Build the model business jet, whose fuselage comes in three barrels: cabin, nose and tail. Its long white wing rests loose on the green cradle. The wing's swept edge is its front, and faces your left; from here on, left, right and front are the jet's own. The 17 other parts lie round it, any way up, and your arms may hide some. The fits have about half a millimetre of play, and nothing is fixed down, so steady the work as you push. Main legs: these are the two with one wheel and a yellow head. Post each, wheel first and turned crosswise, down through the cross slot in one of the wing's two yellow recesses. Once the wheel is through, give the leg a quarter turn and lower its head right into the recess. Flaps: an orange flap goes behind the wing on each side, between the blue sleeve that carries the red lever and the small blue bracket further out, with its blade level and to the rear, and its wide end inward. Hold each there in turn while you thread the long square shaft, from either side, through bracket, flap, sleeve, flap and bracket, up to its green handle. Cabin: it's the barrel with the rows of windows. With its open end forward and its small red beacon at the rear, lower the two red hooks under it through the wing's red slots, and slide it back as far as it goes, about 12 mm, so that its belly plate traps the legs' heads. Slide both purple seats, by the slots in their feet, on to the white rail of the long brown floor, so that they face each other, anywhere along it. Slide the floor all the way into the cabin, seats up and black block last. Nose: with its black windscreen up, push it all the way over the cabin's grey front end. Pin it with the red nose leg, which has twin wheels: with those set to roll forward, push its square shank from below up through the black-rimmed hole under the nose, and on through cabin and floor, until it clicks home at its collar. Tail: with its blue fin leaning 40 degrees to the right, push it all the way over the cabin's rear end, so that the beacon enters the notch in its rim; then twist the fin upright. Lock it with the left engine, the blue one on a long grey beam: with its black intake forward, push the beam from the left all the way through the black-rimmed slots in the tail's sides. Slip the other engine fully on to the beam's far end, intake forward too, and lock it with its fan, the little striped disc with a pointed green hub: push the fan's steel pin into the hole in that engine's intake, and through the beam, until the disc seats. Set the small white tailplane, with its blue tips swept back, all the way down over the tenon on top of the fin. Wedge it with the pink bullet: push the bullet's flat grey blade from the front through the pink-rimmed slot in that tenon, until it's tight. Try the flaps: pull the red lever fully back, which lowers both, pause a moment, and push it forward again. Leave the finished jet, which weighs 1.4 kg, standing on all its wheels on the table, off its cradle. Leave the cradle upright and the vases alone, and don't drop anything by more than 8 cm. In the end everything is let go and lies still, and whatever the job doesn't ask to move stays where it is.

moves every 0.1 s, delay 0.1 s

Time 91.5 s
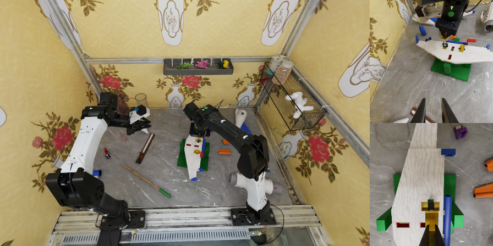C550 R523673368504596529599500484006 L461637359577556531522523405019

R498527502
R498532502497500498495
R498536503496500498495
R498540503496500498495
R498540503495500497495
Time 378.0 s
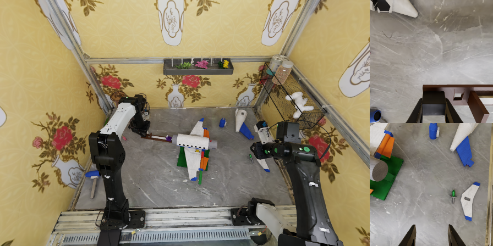C550 R583653337488582556598500521039 L444678373501600502598500482025

L528500494
L529500494
L529500494
L529500494
L529500494
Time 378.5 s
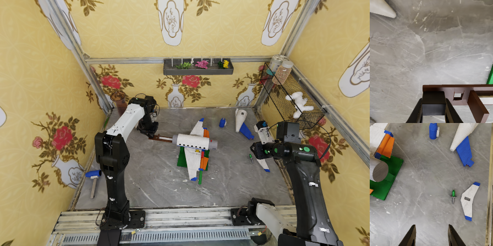C550 R583653337488582556598500521039 L456678371501600502598500482025

L529500495
L529500496
L529500497
L528501497
L527503497
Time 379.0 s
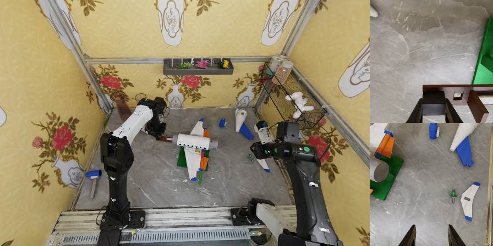C550 R583653337488582556598500521039 L466676369500600504599501483026

L525506498497500498500
L520508499496501498500
L518509500496501498500
L516509500496501498500
L517509500496501498500
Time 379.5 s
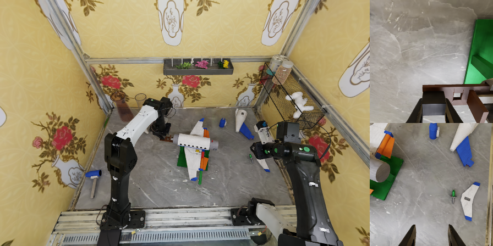C550 R583653337488582556598500521039 L471676368499600504599502484026

L517509500497501498500
L515509500497501498500
L515509500497501498500
L515509501497501498500
L514508501497502498500
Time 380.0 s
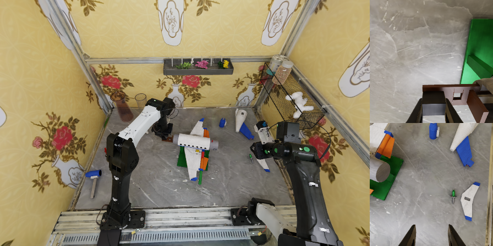C550 R583653337488582556598500521039 L474676367499600504599502484026

L513509501497502498500
L510509502497501498500
L509509502497501498500
L509508502497501498500
L509509502497501498500
L508508501497501498500
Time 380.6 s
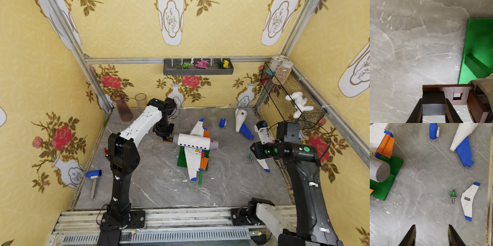C550 R583653337488582556598500521039 L476676367500600503599501484026

L505506501498501499500
L503505501
L503505501
L503505501
L503505501
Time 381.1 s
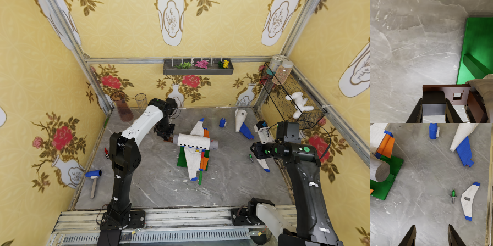C550 R583653337488582556598500521039 L476677367500600502599501484026

L503505501
L503504501
hold
L497498501
L497498501
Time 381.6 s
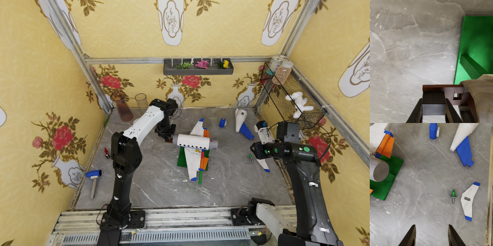C550 R583653337488582556598500521039 L478678367502600500599498483026

L496498501
L496498501
L496498501
L496498501
L496498501
L497498501
L498499500500500501518
L499500500500500500518
L499500500499500500512
L497500498
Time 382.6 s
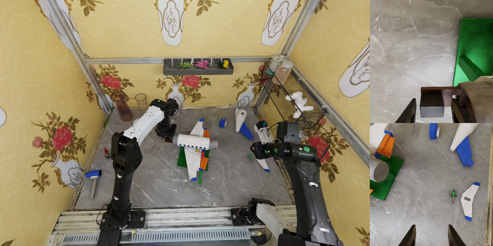C550 R583653337488582556598500521039 L479679368503600501598497483042

L494488498501499500500
L492478499504499499500
L492467499507499498500
L492457499509499496500
L487465500505499499460
L481477501500499502460
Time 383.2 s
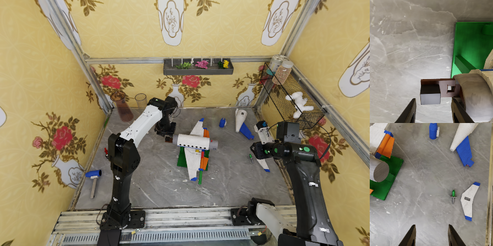C550 R583653337488582556598500521039 L479671368507599508598495482021

L474503501494499505478
L468522499491499507500
L470530498490499507500
L481532498492500506500
L493527500496500504500
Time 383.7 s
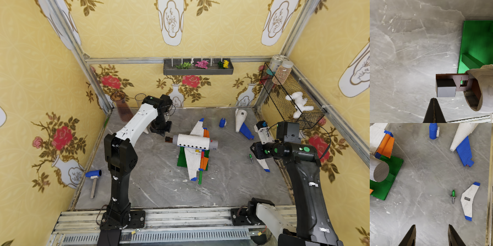C550 R583653337488582556598500521039 L472674367504600503598496483000

L496520501497500503500
L495513502498500503500
L494507503499499503500
L493506501498499503500
L492506500497499503500
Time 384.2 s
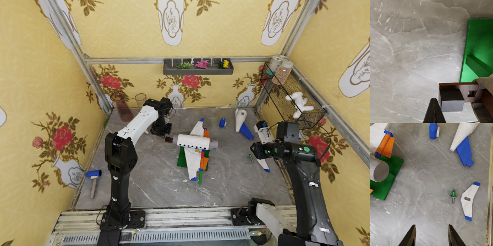C550 R583653337488582556598500521039 L473677368504600503598496482000

L492506499497499503500
L497506497497499503500
L502505497497500503500
L505502497
L506499497
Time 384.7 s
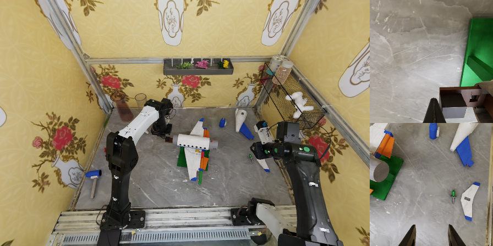C550 R583653337488582556598500521039 L473680368503600501598497482000

L509497497
L510495497
L508496498
L508497498
L508498498
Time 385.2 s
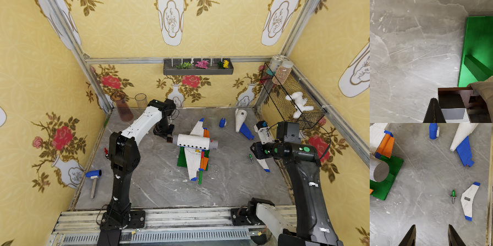C550 R583653337488582556598500521039 L476679367502600501598498481000

L508497498
L508497498500499499500
L507497498
L506497499
L505497499
